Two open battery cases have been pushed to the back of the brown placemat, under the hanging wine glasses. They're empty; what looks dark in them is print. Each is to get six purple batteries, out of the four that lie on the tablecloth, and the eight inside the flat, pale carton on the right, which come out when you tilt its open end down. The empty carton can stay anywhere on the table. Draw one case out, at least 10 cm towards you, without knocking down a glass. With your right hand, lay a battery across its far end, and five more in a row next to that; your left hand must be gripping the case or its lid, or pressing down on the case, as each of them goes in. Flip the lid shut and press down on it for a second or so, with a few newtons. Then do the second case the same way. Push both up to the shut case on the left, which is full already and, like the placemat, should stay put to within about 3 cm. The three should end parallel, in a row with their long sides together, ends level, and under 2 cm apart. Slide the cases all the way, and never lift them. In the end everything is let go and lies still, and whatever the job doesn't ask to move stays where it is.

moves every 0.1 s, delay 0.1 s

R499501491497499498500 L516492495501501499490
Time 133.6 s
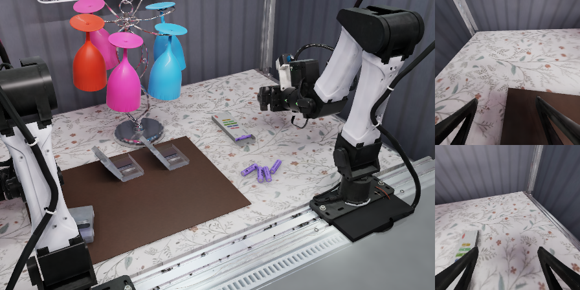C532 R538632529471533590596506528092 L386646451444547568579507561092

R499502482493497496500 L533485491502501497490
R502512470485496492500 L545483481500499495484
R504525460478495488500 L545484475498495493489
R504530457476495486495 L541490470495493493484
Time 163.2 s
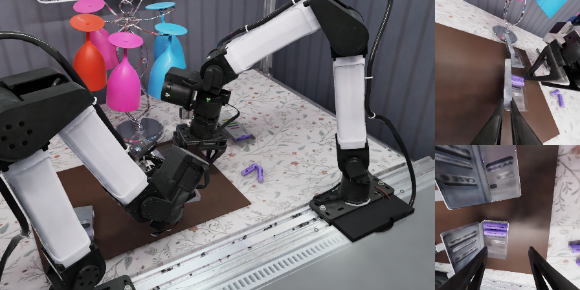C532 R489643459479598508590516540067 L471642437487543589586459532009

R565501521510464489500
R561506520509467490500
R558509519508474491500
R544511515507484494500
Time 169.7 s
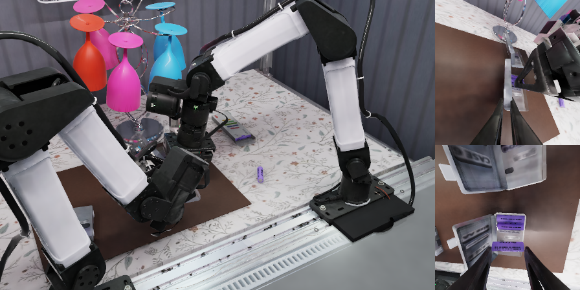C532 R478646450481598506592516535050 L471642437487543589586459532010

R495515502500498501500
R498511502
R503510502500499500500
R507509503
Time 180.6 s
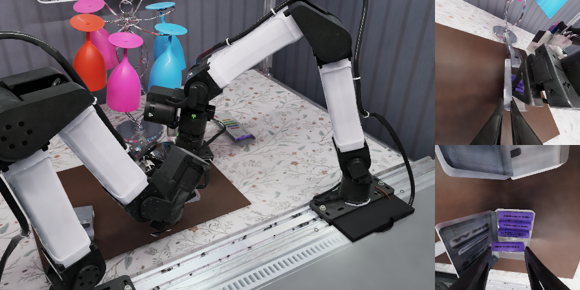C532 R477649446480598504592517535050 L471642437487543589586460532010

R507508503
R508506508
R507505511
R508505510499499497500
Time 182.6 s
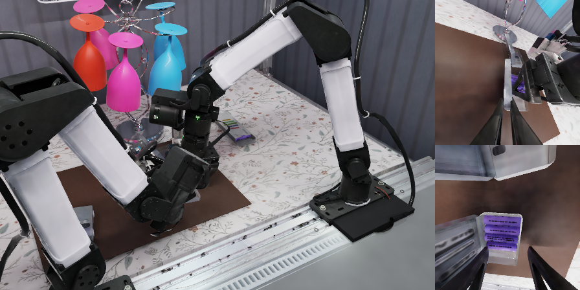C532 R483651449485599502592513536061 L471642437487544589586460532010

R531466528502501501505
R530473547503499499505
R529485561505494497508
R529490563506488496506
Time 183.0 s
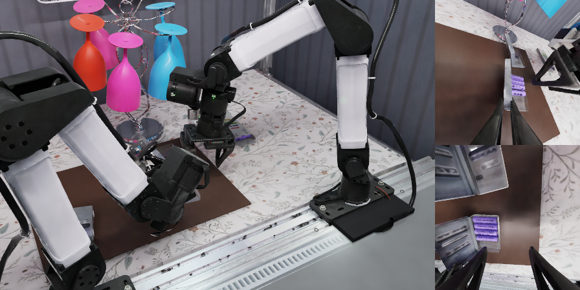C532 R493644462486599504594512533067 L471642437487544589586460532010

R527489562507486497507
R524488562508487498500
R522488565508489499500
R520488567509491499500
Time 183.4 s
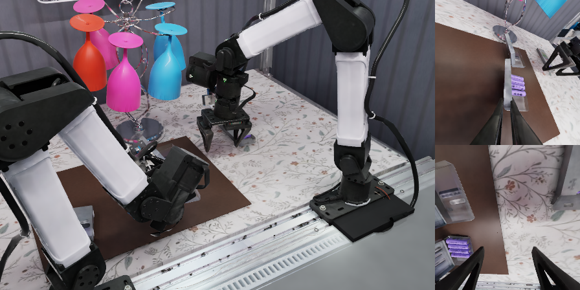C532 R503644482490599506592506540074 L471642437487544589586460532010

R519490570509493499500
R519494569508494497500
R514497565507496497500
R507497561506497498500
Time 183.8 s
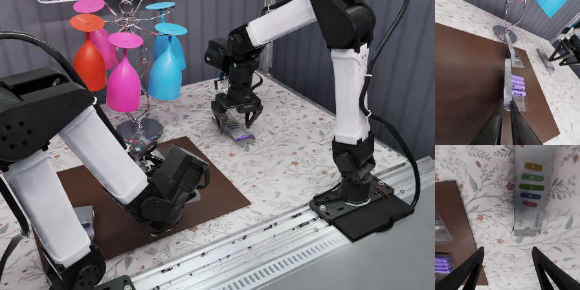C532 R511644503493599511591502541074 L471642437487544589586460532010

R494497554506498500500
R486497548505498500500
R486495532504498501500
R491494518503499500500
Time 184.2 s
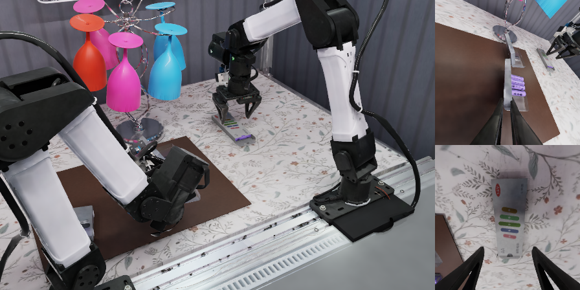C532 R509646518493599513591501542074 L471642437487543589586460532010

R498492508
R498491507
R497492508503500501500
R497492508503500501500
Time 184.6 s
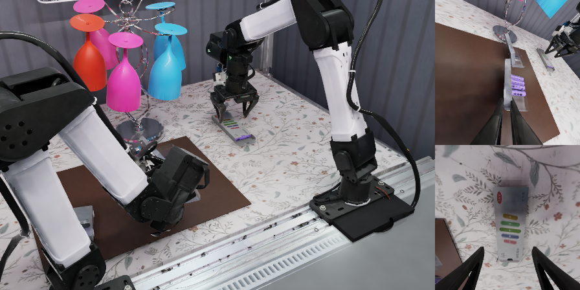C532 R509646518494599513590500543074 L471642437487543589586460532010

R497493507503500501500
R499495505
R500498503
R500499502
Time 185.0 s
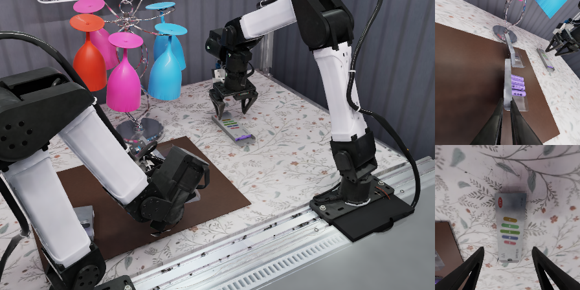C532 R508644520493599515590500543074 L471642437487543589586460532010

hold
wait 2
R496506509
R493513517
R491519521
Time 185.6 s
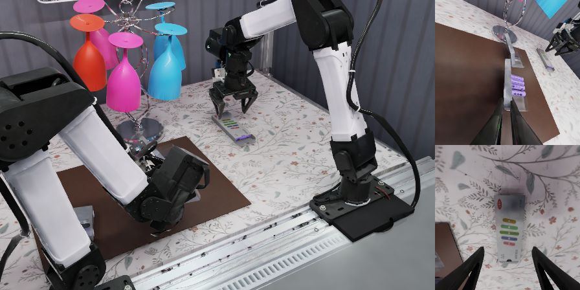C532 R507645522493599515590500543074 L471642437487543589586460532010

R492523520501500501500
R495522511
R497520505501500501500
R497514502
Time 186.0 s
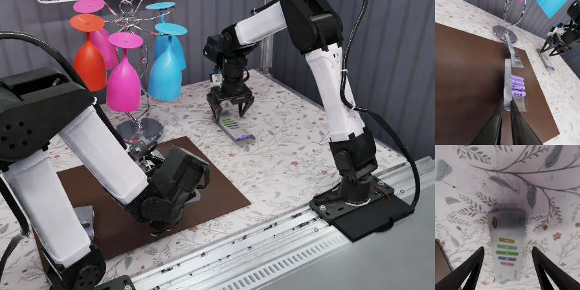C532 R506651527493598516591500542074 L471642437487543589586460532010

R500513498
R502512496
R503510495
R503510494498500499495
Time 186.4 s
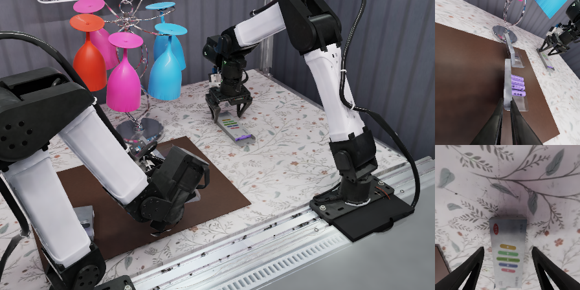C532 R505651528492598517591500542074 L471642437487543589586460532010

R503510494498500499495
R503508495498500499494
R501505497499500500494
R500502499499500500494
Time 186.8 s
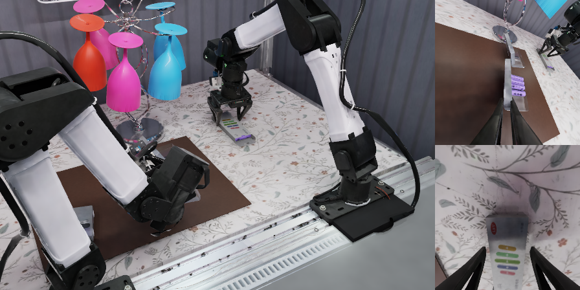C532 R506654527493599516591500542065 L471642437487543589586459532010

R499500499500500500494
R499499500500500500494
R499499500500500500494
R499499500500500500494
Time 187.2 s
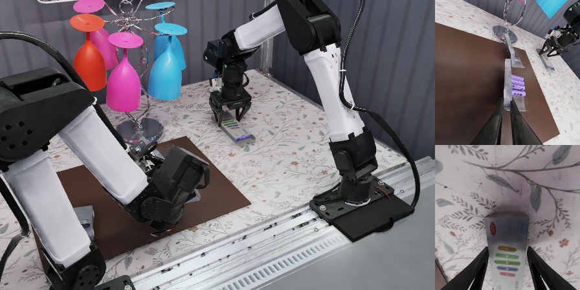C532 R506654527493599515591500543057 L471642437487543589586459532010

R499499500500500500494
R500499500500500500494
R500499500500500500495
R500499500500500500495
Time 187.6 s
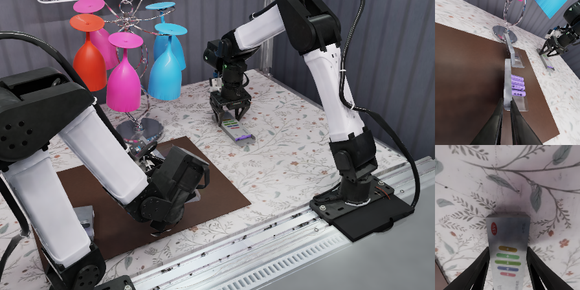C532 R506654527493599515591500543055 L471642437487543589586459532010

R499494500500500500507
R500488500
R500484496
R499480494
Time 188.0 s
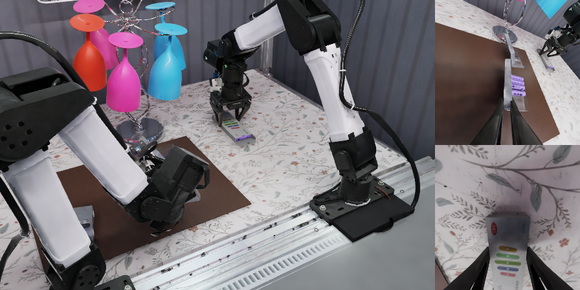C532 R507654526494599514590499543055 L471642437487543589586459532010

R498478485503500502500
R499477476504501502500
R496475467507501504500
R491474467510502507500
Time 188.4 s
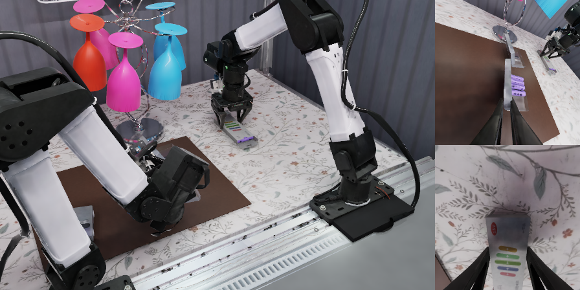C532 R508653519496599513590498543055 L471642437487543589586459532010

R492477466510502507500
R494479464509501506500
R495482478507502505500
R495484493506502505500
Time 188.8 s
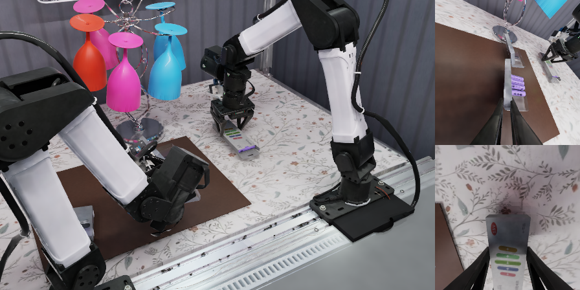C532 R507651504493598517589498545055 L471642437487543589586459532010

R495485505506503505500
R497487507505503504500
R499487506505502503500
R499487505504501503500
